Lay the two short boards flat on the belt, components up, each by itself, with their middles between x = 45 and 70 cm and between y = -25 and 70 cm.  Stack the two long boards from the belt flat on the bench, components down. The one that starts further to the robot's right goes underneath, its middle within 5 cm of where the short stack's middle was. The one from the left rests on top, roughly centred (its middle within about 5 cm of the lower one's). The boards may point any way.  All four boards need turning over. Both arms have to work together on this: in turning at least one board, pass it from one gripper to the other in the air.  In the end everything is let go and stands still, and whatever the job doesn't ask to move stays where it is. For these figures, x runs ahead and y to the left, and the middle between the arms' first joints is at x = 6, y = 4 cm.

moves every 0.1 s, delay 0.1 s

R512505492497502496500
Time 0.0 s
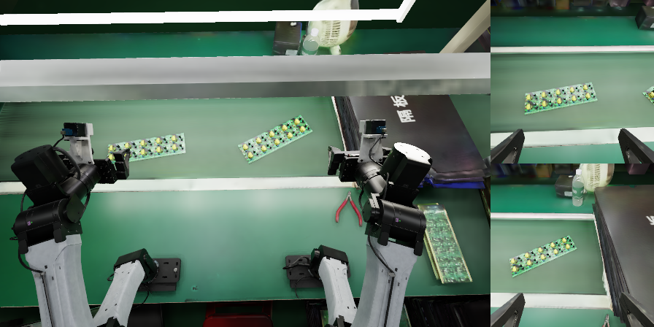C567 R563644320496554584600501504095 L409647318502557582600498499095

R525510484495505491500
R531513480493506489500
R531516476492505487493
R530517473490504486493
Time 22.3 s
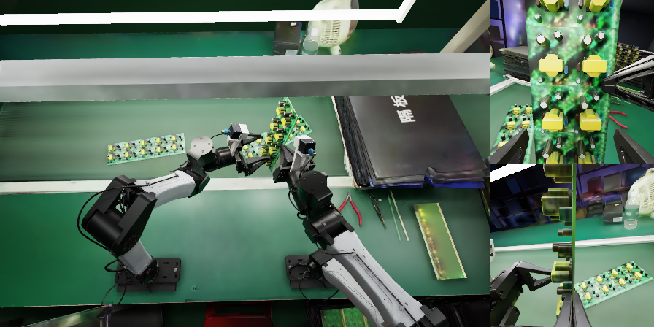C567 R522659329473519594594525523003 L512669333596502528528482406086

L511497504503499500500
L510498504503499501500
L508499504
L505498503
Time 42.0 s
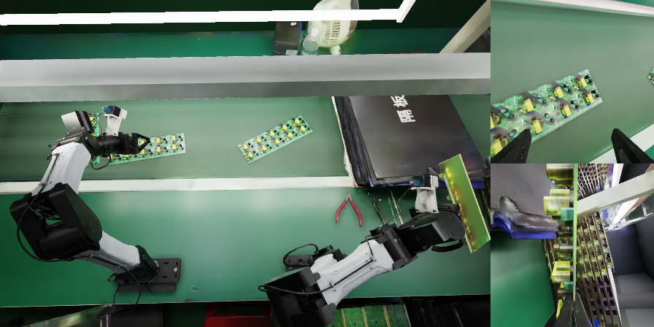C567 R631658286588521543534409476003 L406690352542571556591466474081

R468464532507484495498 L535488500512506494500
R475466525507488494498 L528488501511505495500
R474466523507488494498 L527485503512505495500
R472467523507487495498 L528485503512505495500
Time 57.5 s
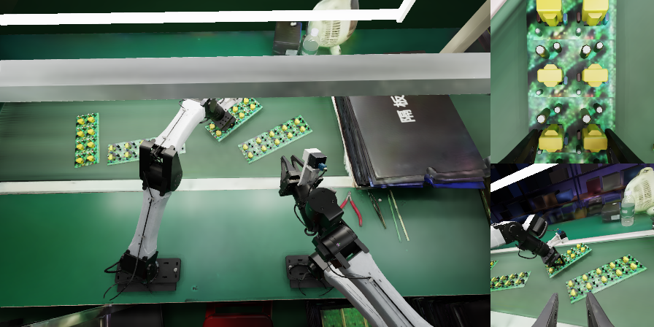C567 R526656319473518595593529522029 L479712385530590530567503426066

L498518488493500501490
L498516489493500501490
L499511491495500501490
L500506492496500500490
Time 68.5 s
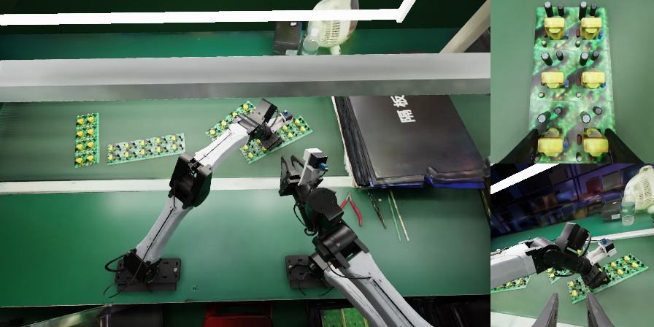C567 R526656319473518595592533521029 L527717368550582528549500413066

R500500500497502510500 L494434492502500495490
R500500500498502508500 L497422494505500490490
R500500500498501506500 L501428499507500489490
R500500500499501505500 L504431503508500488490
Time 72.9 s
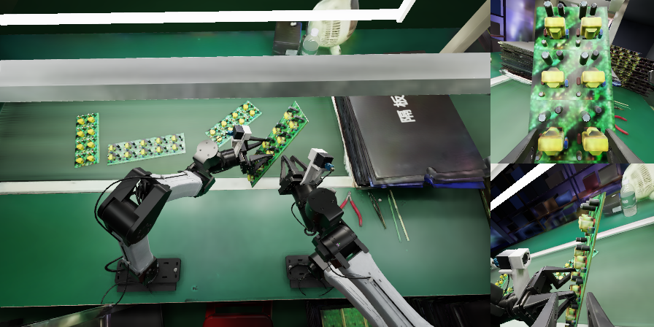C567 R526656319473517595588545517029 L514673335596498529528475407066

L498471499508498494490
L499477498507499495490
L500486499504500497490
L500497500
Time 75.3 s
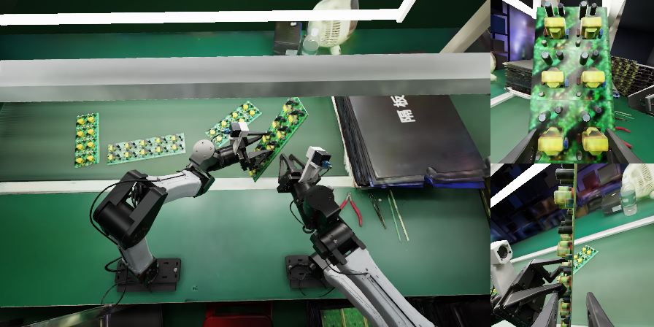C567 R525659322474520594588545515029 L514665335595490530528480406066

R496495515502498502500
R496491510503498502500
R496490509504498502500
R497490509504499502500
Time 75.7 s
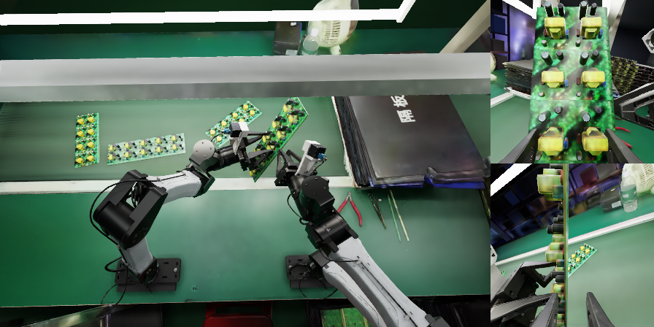C567 R524661326473521594588545515029 L514665335595490530528480406066

R498491510503499502500
R498492510503499501500
R498491508503499501500
R498490506503499501500
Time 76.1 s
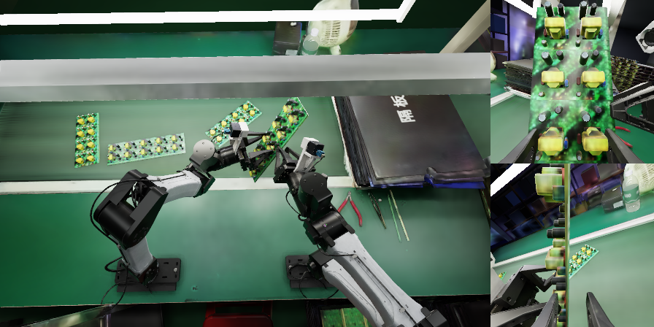C567 R523662328473521594588546515029 L514666335595490530528480406066

R500489504503500501500
R500488503503500501500
R501488502503500501500
R501488502503500501500
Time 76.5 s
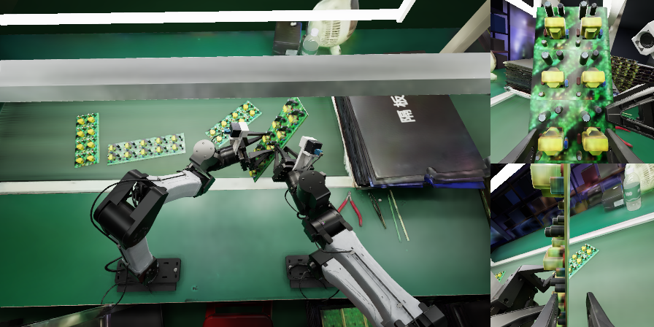C567 R522662329472521594588546515029 L514666335595490530528480406066

R501489502503500501500
R500489502
R500492501
R500496500
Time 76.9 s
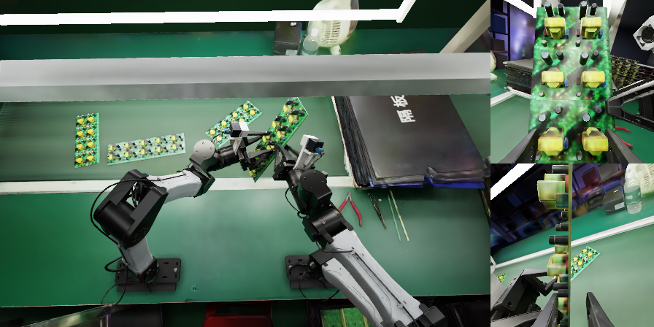C567 R523660330472519594587546516029 L514666335595490530528480406066

hold
hold
hold
R500501500500500500471
R500501500500500500471
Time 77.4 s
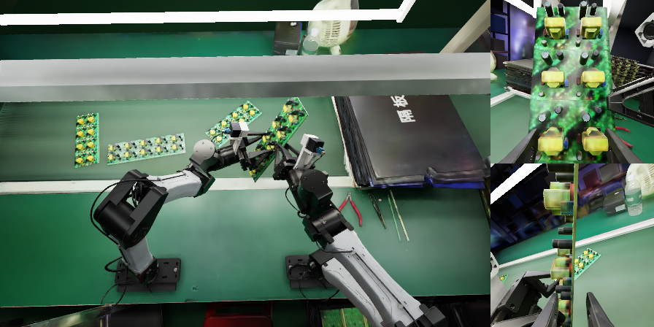C567 R523659330472518594587546517021 L514666335595490530528480406066

R500501500500500500487
hold
hold
hold
L499500500500500500514
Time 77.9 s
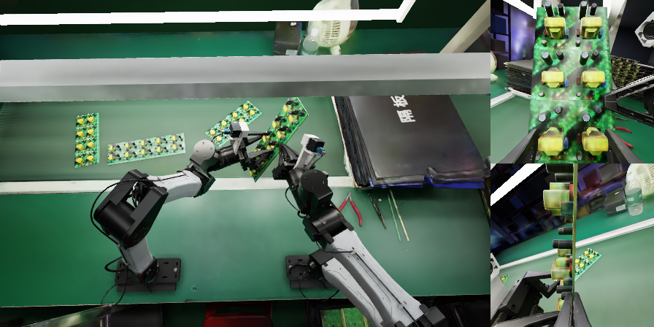C567 R523659330472518594587547517003 L514666335595490531528481406066

L499500500500500500513
L499500500499500500511
R500498500 L499504500
R500495501 L499507500497500502500
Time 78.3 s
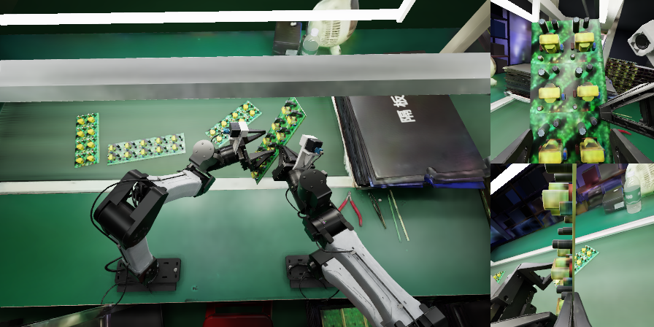C567 R523661329472521594588544516003 L514664335595488530527482406077

R499494501502500503498 L499507501498500502500
R506497501502500500498 L485510498497499503500
R513501502503499497498 L471512495498499504500
R514502502503499496498 L469512495498499504500
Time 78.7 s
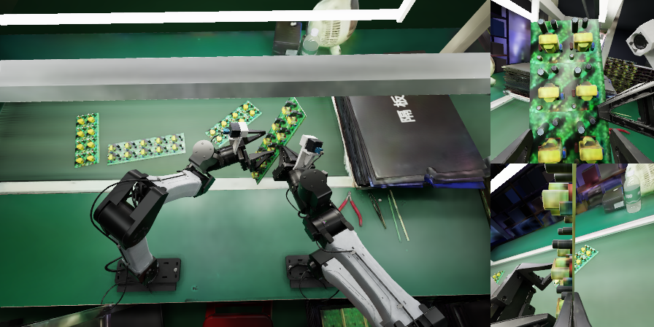C567 R524662330473522594588544516003 L513665334595489530527481406077

R510501499504497490498 L466510500499499507500
R504497496506494485498 L467510503500500510500
R501495494507493480498 L470514505500500512500
R502496492507493476498 L475518507499500513500
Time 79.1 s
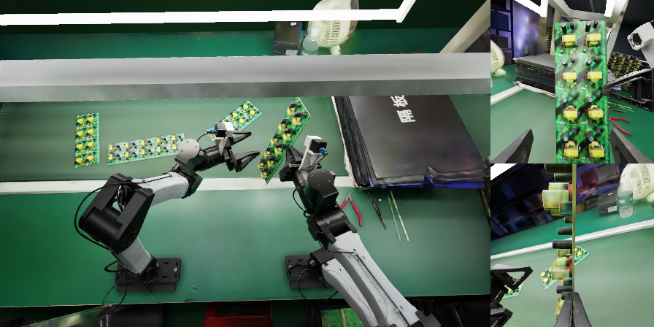C567 R528662330474521594593532519003 L500667337594495533531482407077

R501496492506493474498 L482521505498501513500
R501495493506493472498 L484520504498502513500
R502491494507493472498 L483514505499501512500
R502484495509493472498 L483509506501501511500
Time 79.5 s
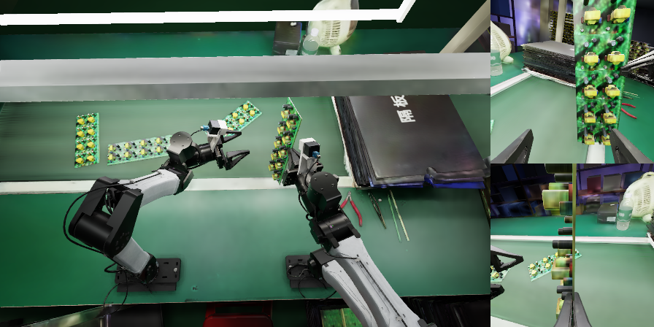C567 R529663328473523594596510525003 L495672339594506533533482407077

R502475496511493473498 L483509505501501510500
R502468496513493474498 L483510505500502510500
R503465496513493474498 L482511504500502510500
R504465496513493474498 L482509503500502510500
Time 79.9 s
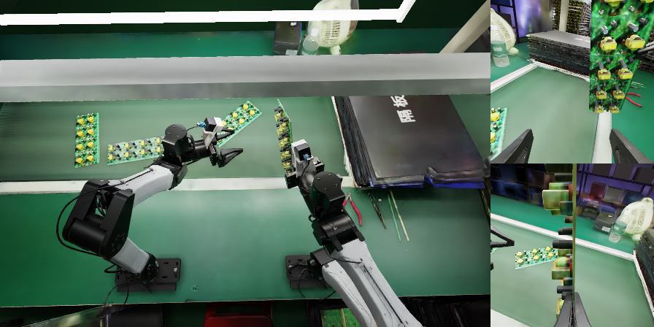C567 R530660327473523594594483531003 L490675342593515533535484408077

R506465496513494474498 L482508501500502509500
R507465495513495474498 L483508500500502509500
R509465495514496473498 L482508500500502509500
R511463495514497473498 L482508501500502509500
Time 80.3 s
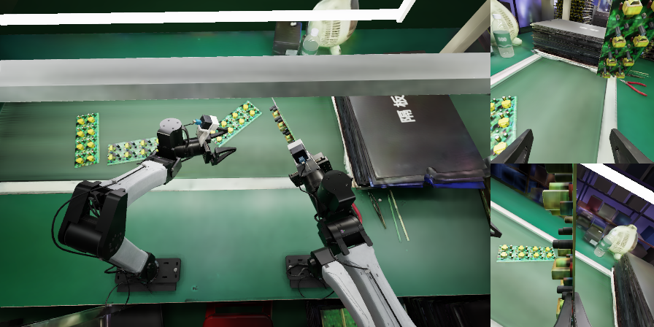C567 R532652326474519595584456532003 L485678344592523533536486408077

R516463496513499473498 L481507500500502509500
R519462495513500474498 L481507499500502509500
R525464495512503474498 L481507498499502509500
R528467495511505474498 L481507498499503509500
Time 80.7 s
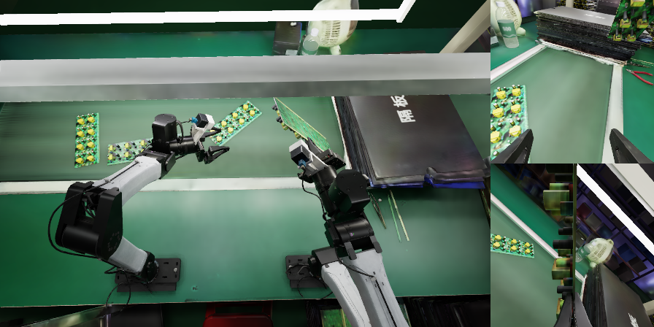C567 R539643326479514597570433524003 L479680346589531533538488408077

R534472495508508476498 L481506498499503509500
R537475495507510478498 L481507498499503508500
R528481495505507484498 L486507495499503506500
R528484494503508486498 L487508495498503506500
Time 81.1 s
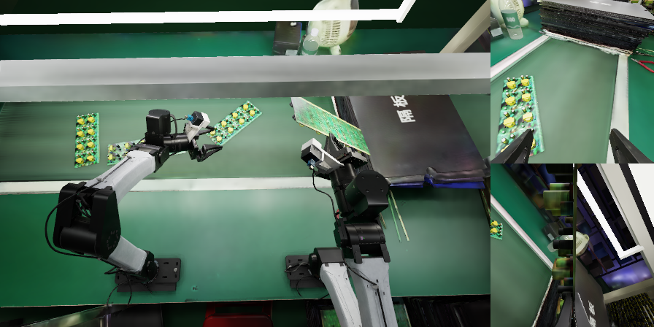C567 R551638325494510599556418512003 L473681347586538533539491408077

R530485494502509488498 L486508496498503506500
R530485494502509489498 L487506498499502506500
R534486492502512490498 L485508499498502506500
R535488491502512492498 L485512498497502507500
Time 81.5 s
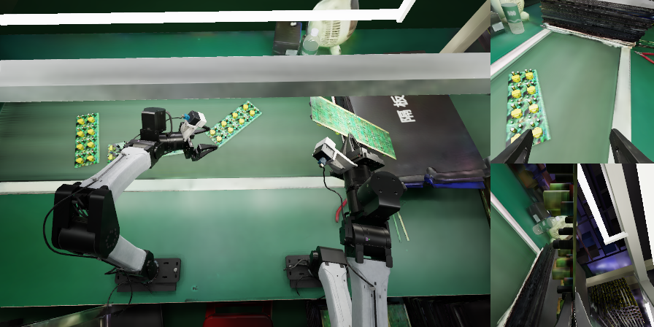C567 R563637324508511599547412506003 L469682347585542532538493408077

R534489491501512493498 L485512499497502507500
R536491489501513494498 L483515499496501507500
R536493488500514495498 L482518499495501508500
R535494487501513495498 L482519499495501508500
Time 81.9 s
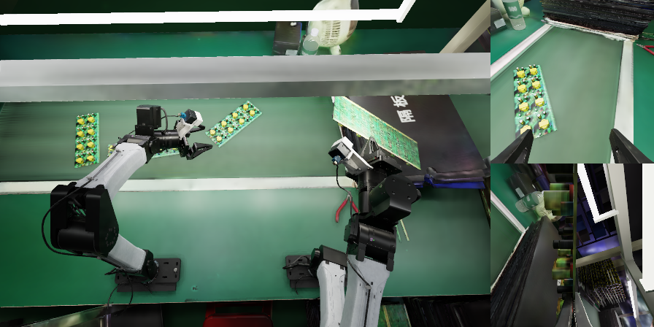C567 R576637321525511596542409499003 L465682348583547532538496408077

R536497486500514496498 L482518499495501508500
R536499485500514497498 L482518498495501509500
R535502486500514497498 L481518498495501508500
R535504484500514498498 L480518498495502509500
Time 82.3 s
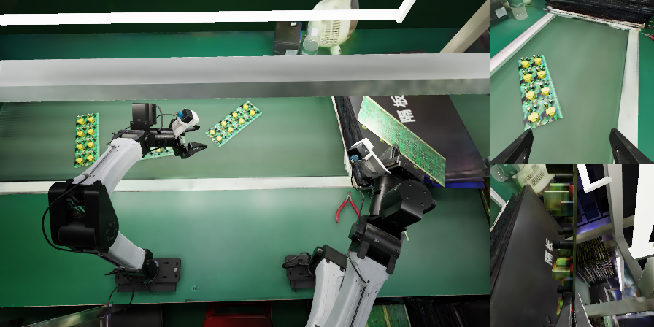C567 R591637315544511589539408492003 L459683350579553532539498408077

R536505483500514498498 L480518498494502509500
R536503482500515498498 L480518497494502509500
R536503481501514498498 L480518496494502509500
R535504480501514497498 L479518495493502509500
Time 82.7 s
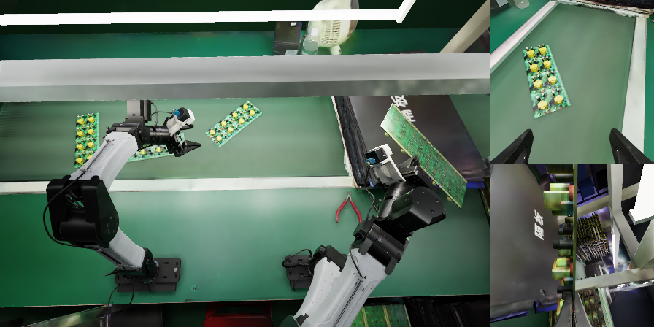C567 R602640310558513581537408488003 L454685351575558531538500408077

R536504477501515497498 L479518495493503509500
R534504476501515497498 L478518495493503509500
R533502476501514497498 L478518494493503509500
R533502474501515496498 L478518494493503509500
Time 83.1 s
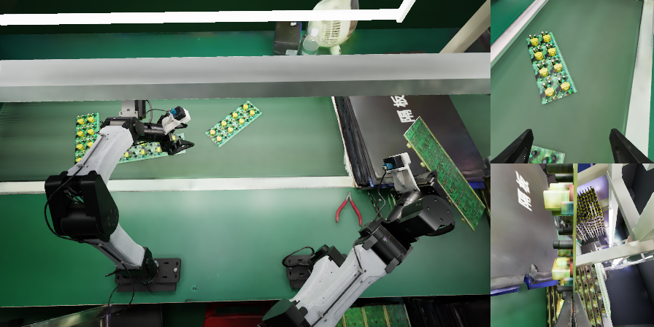C567 R614645301572514568535408482003 L448687353570565530538502407077

R522499483501510496498 L484516493493503507500
R521499482500510496498 L484516492493503506500
R523500477500511496498 L483516492492503507500
R529502471500514496498 L480516493492503507500
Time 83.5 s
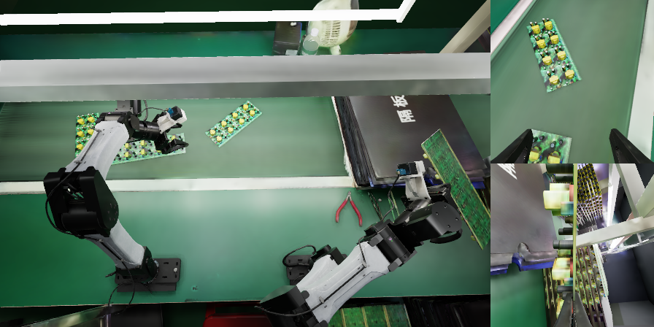C567 R622648294580515558533408480003 L443688354566570528536503407077

R523501477500511496498 L484515493493503506500
R521502478500510495498 L483515491493503506500
R521503475499511495498 L483515491492503507500
R525504469499513494498 L480515493492503507500
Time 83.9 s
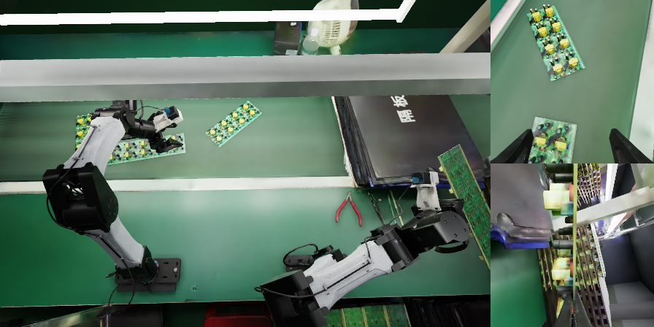C567 R630652286587516546529407477003 L438689354561575526535504406077

R520501476499510495498 L483514493492503506500
R519503477498510495498 L483515491492503506500
R519504476497510495498 L482515491491503506500
R523509471496512495498 L480515491491504507500
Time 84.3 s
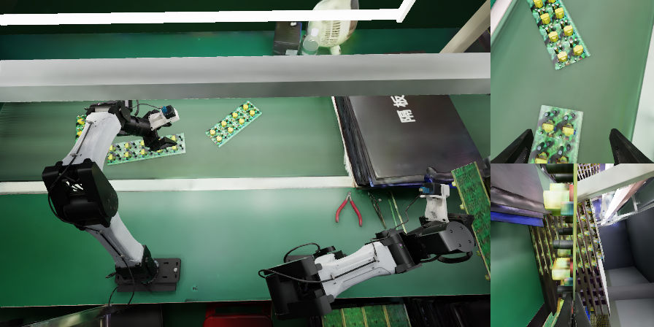C567 R637657277592516535526407476003 L433690356557579524534505406077

R518506476497509495498 L484514491492503505500
R517510479495508495498 L483515489491503505500
R516511480494507495498 L482515489491503506500
R519516477493509496498 L479514492491504507500
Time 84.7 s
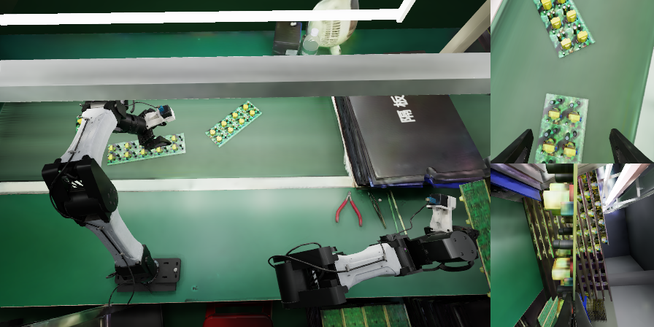C567 R643664268595519523524405478003 L427691357551583522532506405077

R514510483495506496498 L484514490491503505500
R512513487494505497498 L484514489491503505500
R512516489492504497498 L483515488490504506500
R514525488491504498498 L479515490490504507500
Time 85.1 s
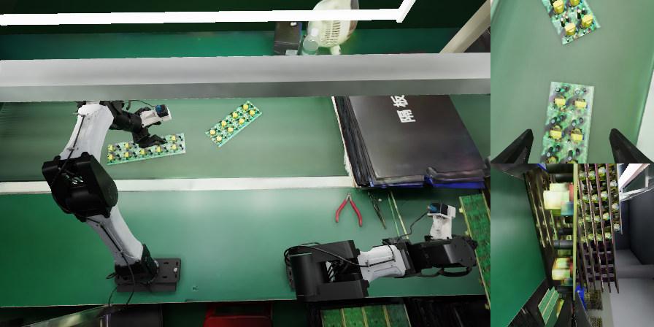C567 R647672263596522517525405482003 L422692358546586521530507405077

R511534491490502500498 L477515490490504507500
R508534496489501501498 L477515488490504507500
R507531501489499500498 L477515487489504507500
R506514502492499497498 L484514486490503505500
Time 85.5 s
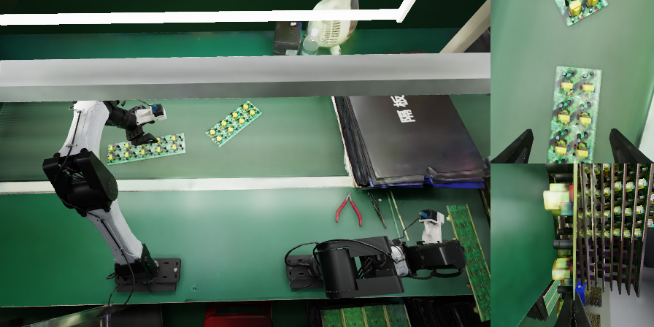C567 R649689261594532513533406492003 L415693360539590518527508404077

R504515506492498497498 L483515486490503505500
R502518512492496498498 L481515486489504505500
R501523515492496500498 L479515488490504506500
R499527516493496501498 L476515488489504507500
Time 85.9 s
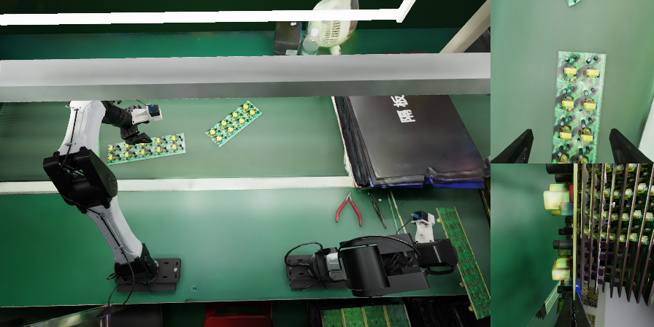C567 R650696262593535513535406499003 L410694361533593516526508404077

R499522515495498499498 L477516485488504507500
R501516514496499497498 L479515485489504506500
R501509512498500496498 L480515484488504506500
R502503508499501495498 L482515483488504505500
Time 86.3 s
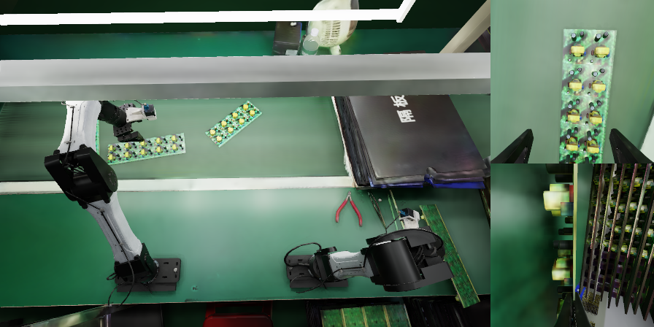C567 R648707267590540515540408505003 L403695362526596514523508403077

R503499506500501495498 L484514485489503504500
R502500504500501496498 L487514483489503503500
R501501504500501497498 L489514483489503502500
R500502504 L490513484490503502500
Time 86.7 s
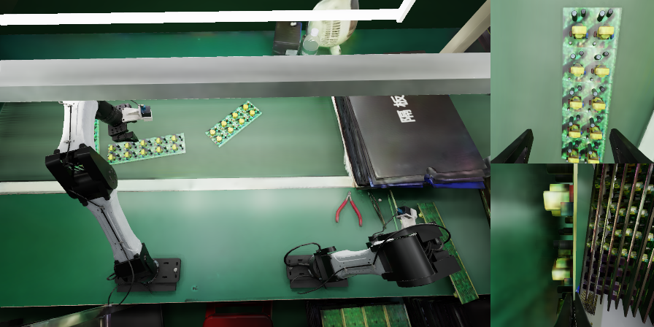C567 R649708269592538514537407506003 L397695362520597511521507403077

R499503503 L491513484490503502500
R499504502 L491513484490503502500
R499503501 L493513485490502501500
R499502501 L496513485490502500500
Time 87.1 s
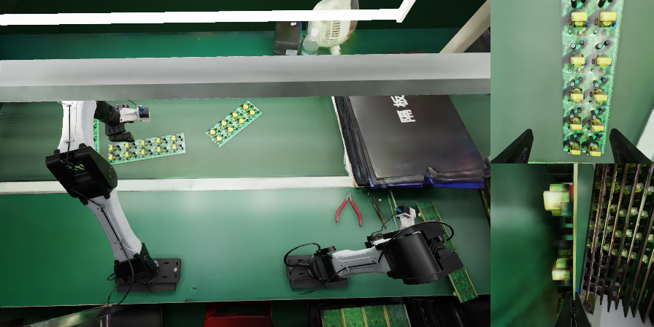C567 R649709270592536514536407506003 L394696362516598510520507402077

R499502501 L499513484490501498500
R498502501 L500512484491501498500
R498502502 L500512485491501498500
R498502501 L500512485492501498500
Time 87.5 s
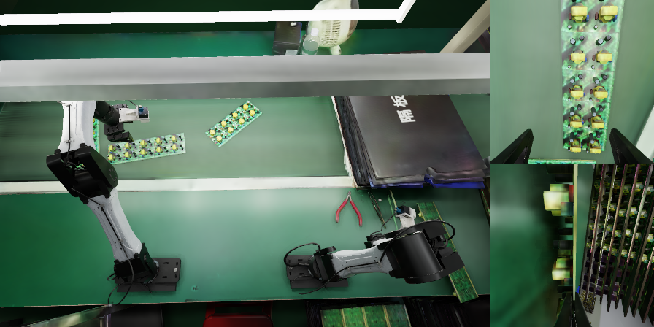C567 R649709270592536514535407506003 L394696361515598508520505402077

R499501501 L501511487492501498500
L501507490495501498500
L502505493496501499500
L501501497
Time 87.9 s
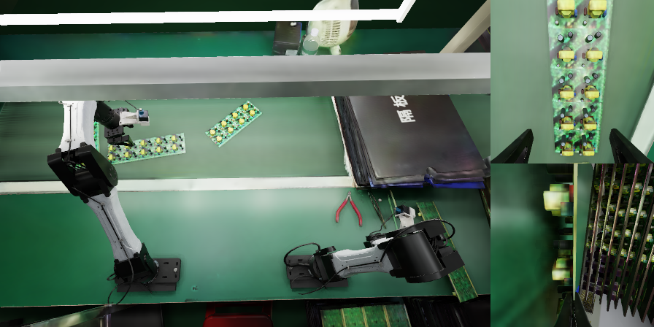C567 R649709270592536514535407506003 L393699359517599503519499402077

hold
hold
hold
hold
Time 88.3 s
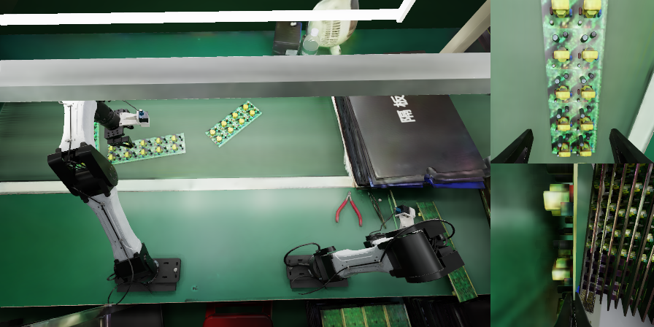C567 R649709270592536514535407506003 L394699358517599501519498402077

hold
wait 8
R499502500500500500514
R499504500500500500514
R499505500500500500529
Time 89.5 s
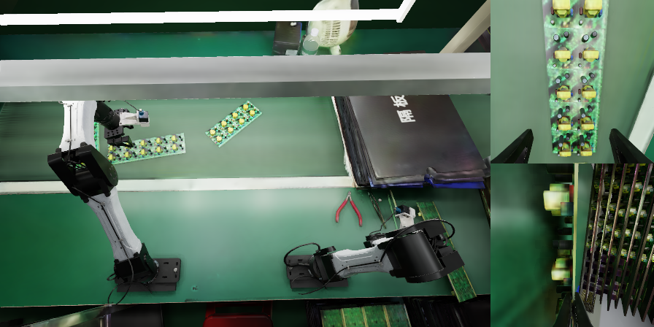C567 R649709270593534514534406505015 L394699358517599501519498402077

R497510500500500502519
R496512499499500503529
R495515499499500504519
R495514499499500504510
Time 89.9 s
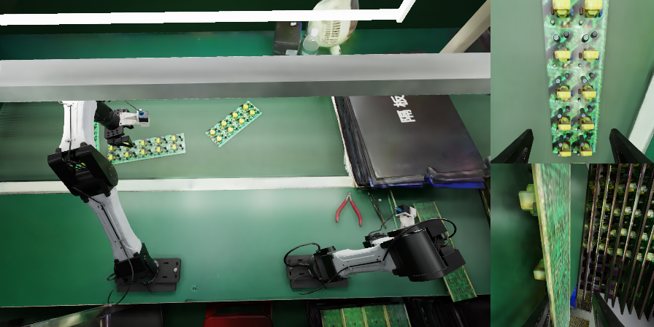C567 R650709270593533514533406505046 L394699358517599501519498402077

R496511499499500503500
R490505498
R483502497
R479497497499500503500
